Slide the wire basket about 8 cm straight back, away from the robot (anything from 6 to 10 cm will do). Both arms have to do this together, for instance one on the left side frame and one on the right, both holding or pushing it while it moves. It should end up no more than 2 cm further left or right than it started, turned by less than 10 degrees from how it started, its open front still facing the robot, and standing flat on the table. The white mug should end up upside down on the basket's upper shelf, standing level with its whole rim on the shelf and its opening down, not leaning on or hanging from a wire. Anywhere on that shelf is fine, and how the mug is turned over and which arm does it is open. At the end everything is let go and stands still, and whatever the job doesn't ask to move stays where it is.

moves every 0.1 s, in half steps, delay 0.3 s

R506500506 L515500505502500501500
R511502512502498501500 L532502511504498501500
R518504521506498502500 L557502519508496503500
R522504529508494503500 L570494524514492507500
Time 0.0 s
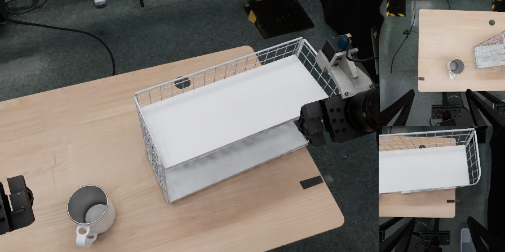C559 R558622327485589544595501532094 L428623290488590543595499530095

R521504532509492505500 L567488525518488508500
R519500536511488506500 L564488528520482509500
R517502537511488506500 L559490533519478506500
R516502539511486506500 L562492536519478506500
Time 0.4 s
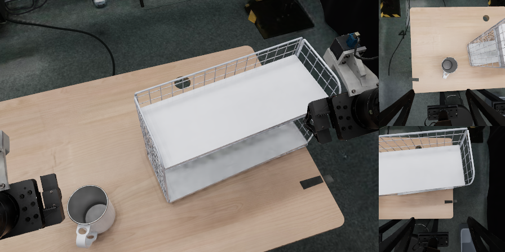C559 R563623330486588545596500529094 L441625292489589544597499524095

R507500530509488505500 L533490528518478504500
R509500530509488503460 L533488528518476504460
R511500531509488503460 L541490529519476506460
R517502536511488506477 L564492535519480506476
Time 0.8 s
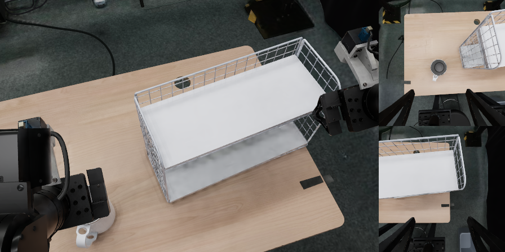C559 R568624335484586548595501531094 L455625296487586549597501525095

R512502527509488505500 L541496529515482505500
R511500529509488505500 L536496531515478505500
R511498531511488506500 L542494533517478506500
R517500536511488506500 L564494537519482506500
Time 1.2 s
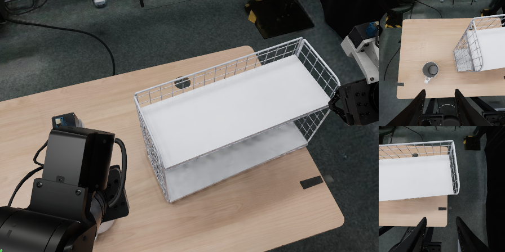C559 R572625340482584551594501533053 L466625300483583553596502529053

R509498529509490505500 L542488531518482504500
R507496528511488504500 L535480533520480503500
R505492527511488504500 L534472531523482501500
R510492527511490504500 L540474531522484503500
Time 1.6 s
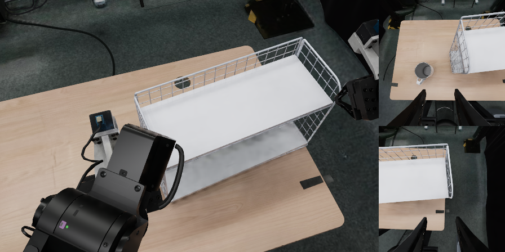C559 R575626343480583552594501534053 L476628303479582554595504530053

R510494527509490505500 L539480528520486503500
R507492523509490503500 L527482526518486502500
R501488517509492503500 L512480521516486501500
R499484516509492503500 L509478518515488501500
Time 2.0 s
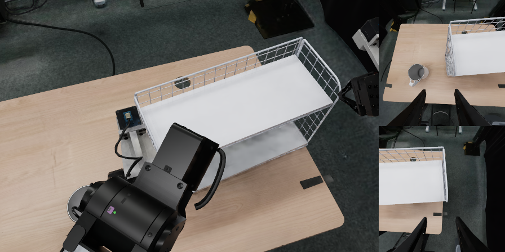C559 R578627346478582553593501536053 L483627306476578557594504534053

R499484515509492503500 L509478518514490503500
R501484515509492503500 L513480517512492502500
R501484515509494503500 L514482515512492502500
R499484516509494503500 L512484515512492502500
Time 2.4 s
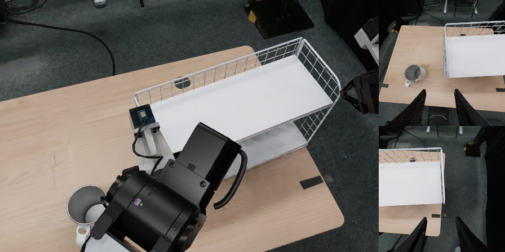C559 R579628348477581554593502537053 L486627307474576559593503537053

R499484516509494503500 L510484514512492502500
R499484515508492503500 L506482513509492503500
R498484512508494503500 L502482513510492501500
R497484509508494503500 L499482510510494501500
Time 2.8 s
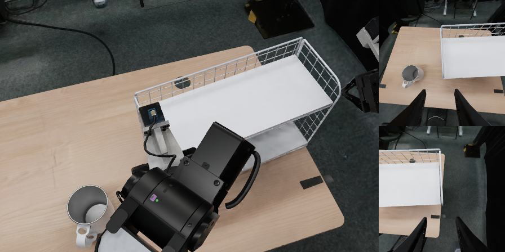C559 R579628349477580555593502537053 L489627308473575560593503537053

R496484507508494503500 L496484507508494503500
R496484507508494503500 L496486507508494503500
R496484507506494502500 L496486505508494503500
R496486507506496502500 L496488505506496502500
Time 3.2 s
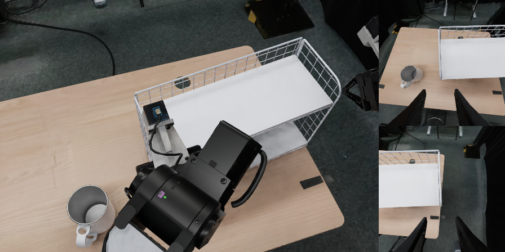C559 R580628349476580555593502538053 L489627309473575561592503538053

R496490505 L497492503
L497496503
hold
hold
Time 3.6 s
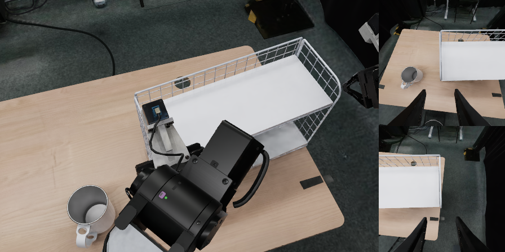C559 R579626350475578557592501539053 L489625310471573562592502540053

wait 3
R497510508 L497510508
R493520514 L493520514
R488538530 L488538530
R484554535 L483552538
R481560538 L486554542
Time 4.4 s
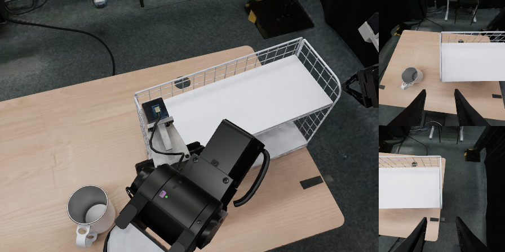C559 R579625351474577558592501540053 L489625311471572563591501541053

R490546530 L499538534499506497500
R495536526 L504534531499508497500
R497530522 L504534527499508497500
R494534519 L500536523497506497500
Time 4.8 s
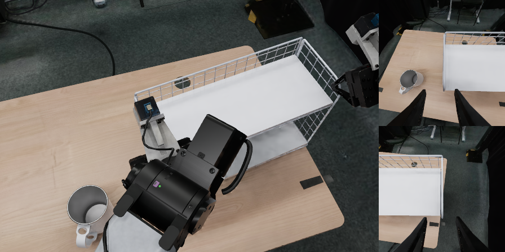C559 R577633356472578557591502542053 L485631316468572562590503543053

R492534516 L502534520497506497500
R495534515496504499500 L502530518497506497500
R495530513496504499500 L503530516496506499500
R497526509496504499500 L502526511496506499500
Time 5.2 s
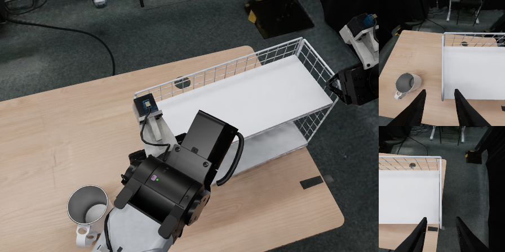C559 R576635359473577558591501541053 L484634319469571563590502543053

R496528507494504498500 L502528511496506499500
R494530506494504498500 L501530511496506499500
R494528504494504498500 L501526509496504499500
R496526501494504498500 L502522505496504499500
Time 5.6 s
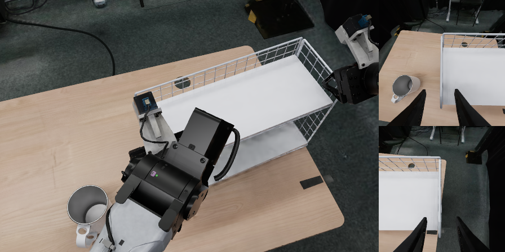C559 R576637361473577558591501541053 L484636321469571563591502542053

R498520499494506498500 L505518504496506499500
R499518497494504498500 L504518501496506499500
R497518497494504498500 L504518501496506499500
R497518497494504498500 L504518499494504498500
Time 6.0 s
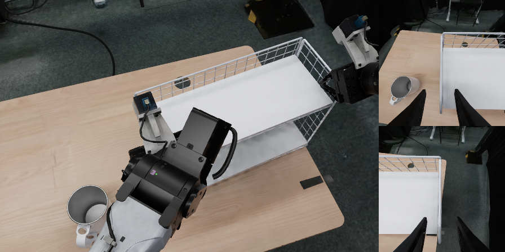C559 R575638362473577558591501541053 L483637322469571563591502542053

R499516497496504499460 L503512499496504499460
R501510498498504499460 L502506501499502497460
R503504499500502500466 L502506501498502499466
R500498500500500500486 L500502500500500500486
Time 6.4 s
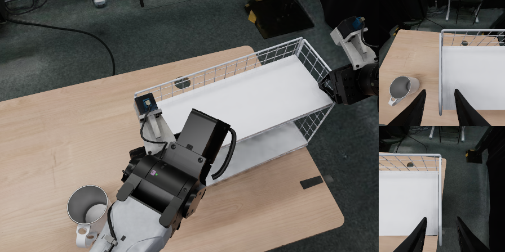C559 R575640362474578557592501540024 L484638322470572563591502541025

R502496501
R502496501
R502496501
R502496501
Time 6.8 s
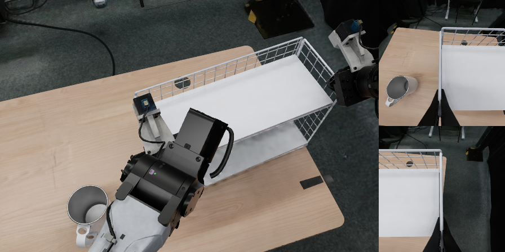C559 R574641362474578556592502540004 L484639323471573563591500542004

R502496501
R502496501
R502496501
R502496501
R502496501
R502496501
R502496501
R502496501
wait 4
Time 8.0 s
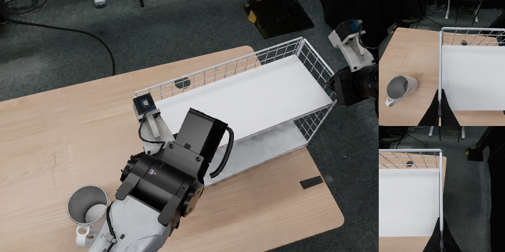C559 R574641362474579556592502540004 L484639323471573563591500542004

hold
R499496504 L497498501
R497496508 L496498505
R498496512 L495498509
R494496517 L493498514
R492494523 L492496518
R490494528 L488496523
R489494532 L488496528
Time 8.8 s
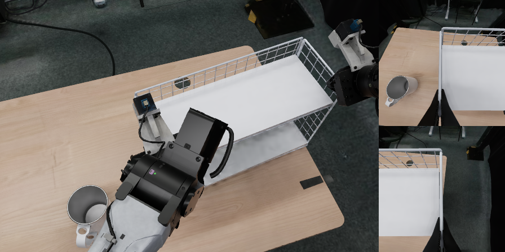C559 R574641361474579555592502540004 L484639323471572563591500542004

R486494540506500500497 L485496533
R484494545506500500497 L485496539
R480494552506500500497 L483496545
R479494556508500501497 L481496549
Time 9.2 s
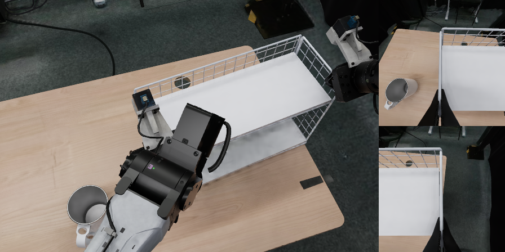C559 R574641364475580554592502540004 L483639326471572563591501541004

R483494545508500501497 L486496535
R484496541508500501497 L486496533
R486496542508500501497 L487496532
R484494545508500501497 L488496534
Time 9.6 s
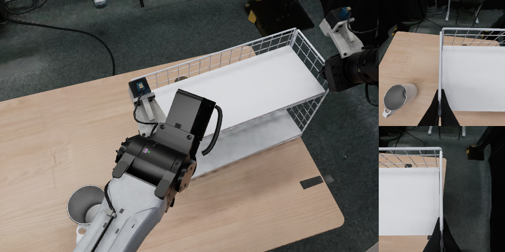C559 R571641370475580554592502539004 L480639332470572563591502542004

R486496540508498501497 L491496526
R488496536508498501497 L492496523
R488496534508500501497 L492496523
R488496536508500501497 L492496525
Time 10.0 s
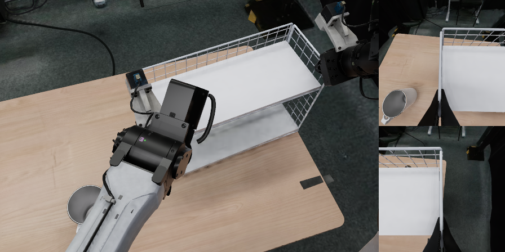C559 R570641374475580554592502539004 L478639336470572563591502542004

R488496536508500501497 L492496525
R488496534508498501497 L493496521
R489496532508498501497 L494496519
R490496528508500501497 L495496515
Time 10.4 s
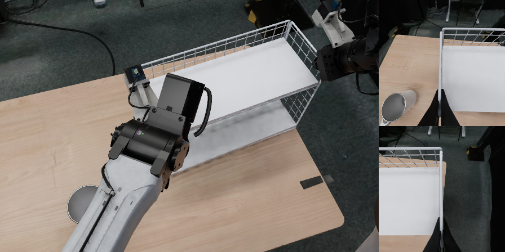C559 R569641376475580554592502539004 L478639338470572563591502542004

R493496525508500501497 L498496512
R495496521508500501497 L499496510
R495496521508498501497 L499496510
R495496521508498501497 L497496509
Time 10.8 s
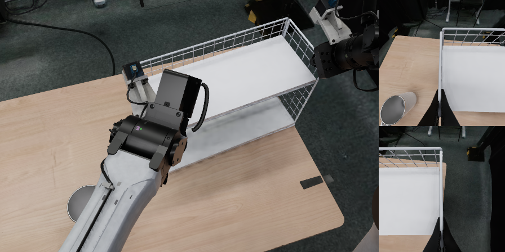C559 R568641377475580554592502539004 L477639339469572563591502542004

R495496521508500501497 L497496509
R494496519508500501497 L498498506
R494496517508498501497
R496496518508498501497
R497496516508498501497
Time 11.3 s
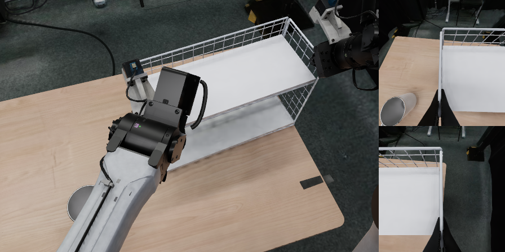C559 R568641377475580554592503538004 L477639340470572563591503541004

R497496514506498500497 L503498497
R498496512506498500497 L503498497
R501496511 L503498497
R501496509 L503498497
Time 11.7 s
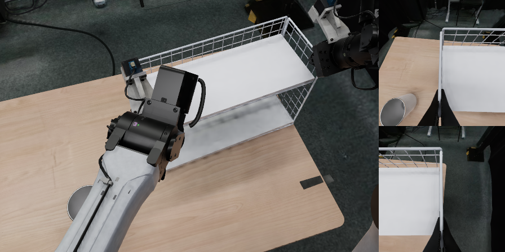C559 R568641378475580555592502539004 L476639341470572563591503541004

R502496507 L503498497
R502496505 L503498497
R503498503 L503498497
R503498503 L503498497
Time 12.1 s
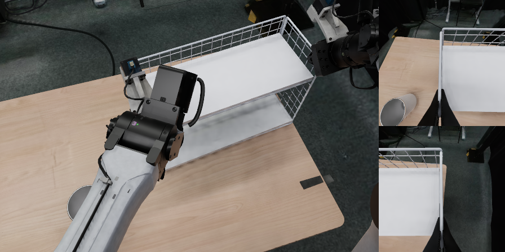C559 R567641379474579555592502539004 L476639341470572563591502541004

R504498501 L503498497
R502498501
hold
hold
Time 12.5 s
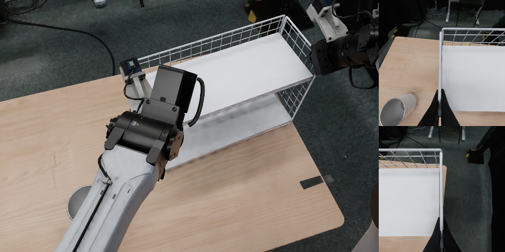C559 R567641380474579556592502540004 L476639341470572563591502541004

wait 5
R503498499500500500540 L501498498499502497540
R503498499500500500540 L501498498499502497540
R500506487494500500535 L500494506506496496536
R497524465480502504510 L500488519514488490511
R495528460475502504505 L499488521516488491506
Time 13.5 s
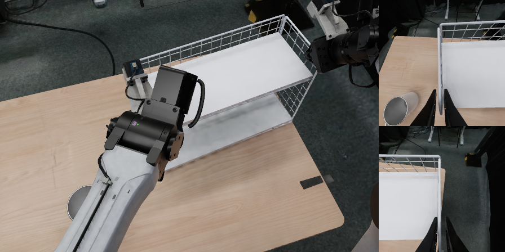C559 R568637384475574563591497540042 L476640338471575559593508536042

R495530460475502504500 L499488521514488490500
R495528460477502505500 L498492518513490492500
R495524465480500504500 L497494514510492495500
R500508462484500503500 L503488499505494498500
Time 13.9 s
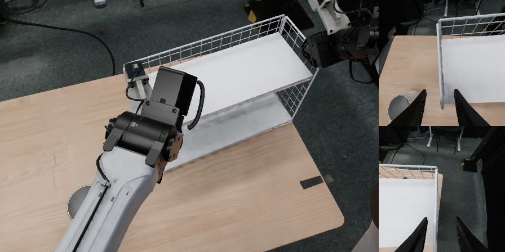C559 R568637384475574563591496540051 L477640339472575560593506537052

R503492459486500504500 L506482483
R514458446491500501500 L509460455497498501500
R523426434 L516442429493500502500
R521416427 L502444408482502498500
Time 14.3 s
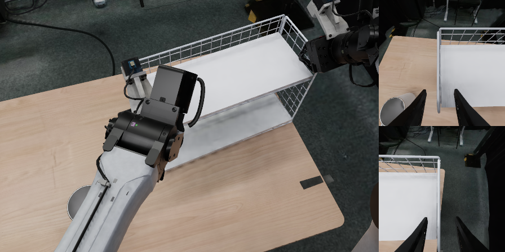C559 R568640381475578558592500540051 L477638340472572563591500540052

R515416425 L485458396472502497500
R504446438497494503500 L475490411466502499500
R500466445494494504500 L468522407455506495500
R500476449492494506500 L463542405446508492500
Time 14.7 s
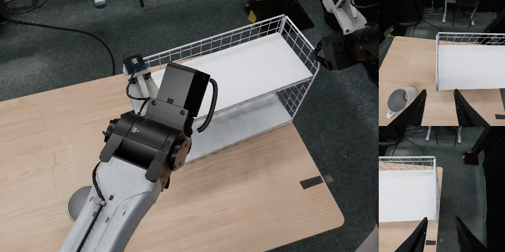C559 R573628374477577559593498537051 L480626331475573564592497539052

R497478459492494504500 L467540417452508492500
R496478467497494503540 L468544419451510490500
R493486472497494503540 L468554419449514487500
R491494476497494503524 L472550433455514489500
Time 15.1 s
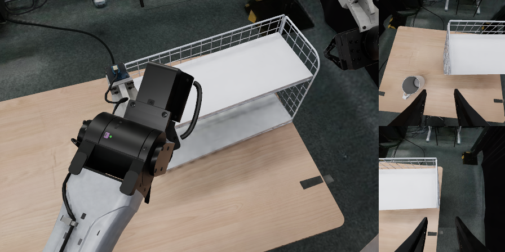C559 R575623369477578558593500537051 L475628321478583550591500540052

R493494478497494503500 L470566439455514489500
R491492482499494504500 L473582444453518488500
R493490483499494502500 L469588447451516488500
R493490485 L469592454454516486500
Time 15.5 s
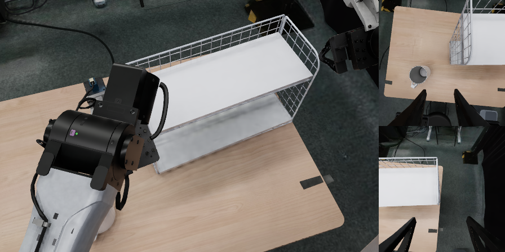C559 R575622368477579557593500538093 L469632315484591538592500539052

R493490485 L474596464456516485500
R494492487 L477604469456516487500
R495494490 L484588478462516487500
R498494495 L491576484468516489500
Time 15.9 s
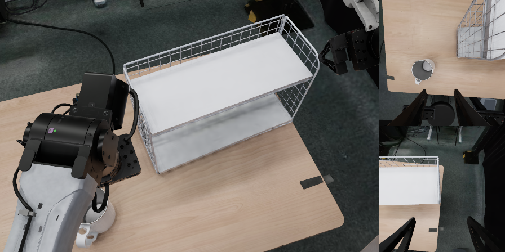C559 R574622366475579556592501539093 L461644310490597521593502537052

L493566483472514488500
L493564483474512491500
L494562481474510491500
L496556480475510492500
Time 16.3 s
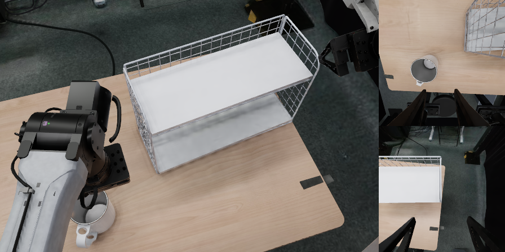C559 R574620365474578556592501540093 L458652310494599511594502533052

L497550478477508492500
L497546478477508492500
L499542478479508493500
L500544477479508493500
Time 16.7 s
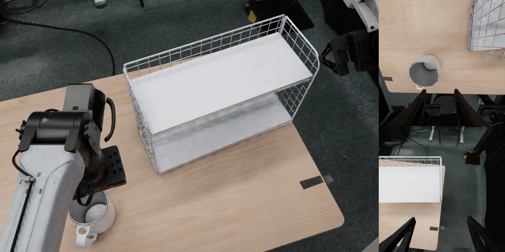C559 R574620365474578556592501540093 L457656310496600508595502532052

L500544477477506492500
L500542475477506492500
L502538475479506493500
L504532476481506494500
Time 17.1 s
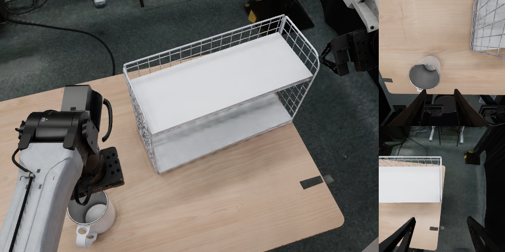C559 R574620365474578556592501540093 L456658310496600506595502531052

L505528474483506494500
L505528474483506494500
L505528474483506494500
L504524476483504494500
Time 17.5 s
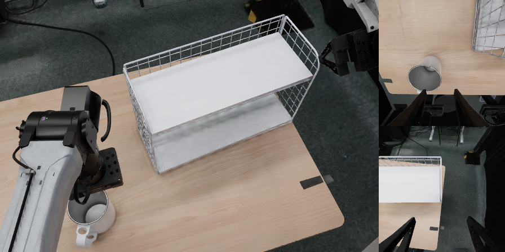C559 R574620365474578556592501540093 L455660310497600504595502531052

L504516482487502495500
L503508486492502497500
L501500490
L500498494
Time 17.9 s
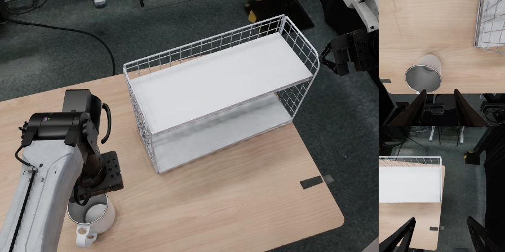C559 R574620365474578556592501540093 L456663309499600499596501529052

L501496498
L500496500
L499496502
L499496502
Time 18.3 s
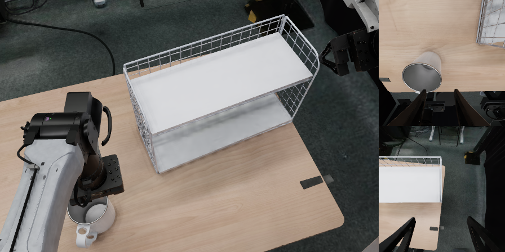C559 R574620365474578556592501540093 L456664308499600497596501528052

L499496502
L499496502
L499496502
L499496502
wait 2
L500508500
L500522500
L502540501
L501548504
L501546509
L502540513506500500500
L501524515506500500500
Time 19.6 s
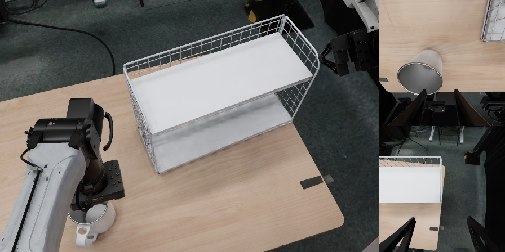C559 R574620365474578556592501540093 L456670305500600494596502528052

L501520515506500500500
L502522513
L502526507
L502526507
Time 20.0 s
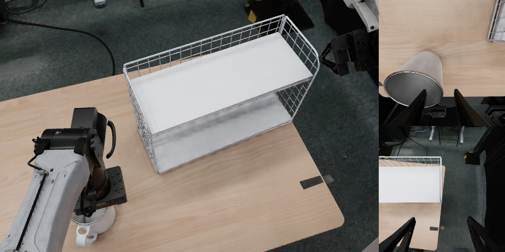C559 R574620365474578556592501540093 L456673306499600496596502528052

L502526507
L502524507
L502522507
L502520505
